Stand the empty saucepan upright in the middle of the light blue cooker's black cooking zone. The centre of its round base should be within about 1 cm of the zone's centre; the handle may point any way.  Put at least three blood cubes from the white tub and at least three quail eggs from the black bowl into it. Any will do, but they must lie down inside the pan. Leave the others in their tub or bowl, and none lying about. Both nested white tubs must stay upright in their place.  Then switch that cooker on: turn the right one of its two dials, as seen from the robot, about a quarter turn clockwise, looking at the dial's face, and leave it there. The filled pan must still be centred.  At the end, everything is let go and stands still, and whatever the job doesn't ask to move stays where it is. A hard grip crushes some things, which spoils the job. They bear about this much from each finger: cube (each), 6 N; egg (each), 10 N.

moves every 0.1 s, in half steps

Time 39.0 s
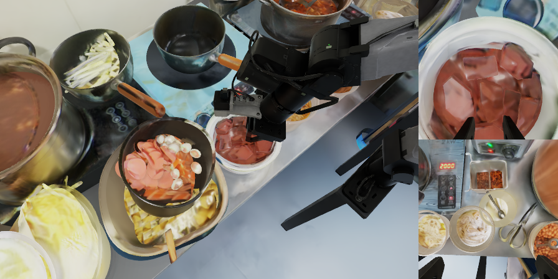C563 R651571431470589534575501566092 L521625317469595503514501599030

L483504505504504505500
L484500511504504505500
L484500511504502505500
L484500511504502505500
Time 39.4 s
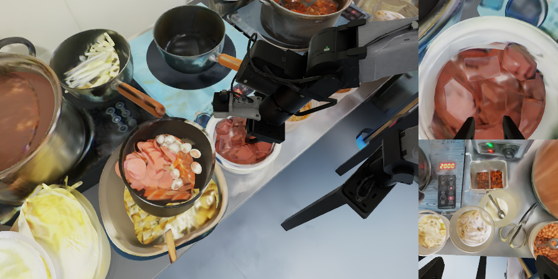C563 R651571431470589534575501566092 L521626316469595503514501599030

L484498511504502505500
L486498510504502505500
L490496509
L494496508
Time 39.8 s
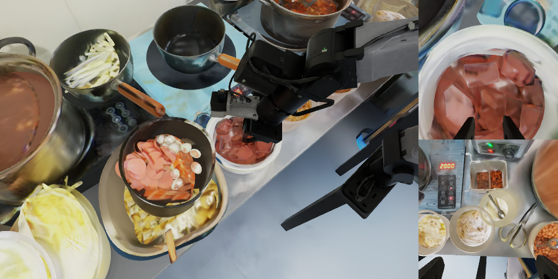C563 R651571431470589534575501566092 L519626317467594504514501599030

L497498505
L499498504
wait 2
L499506502
L496510501
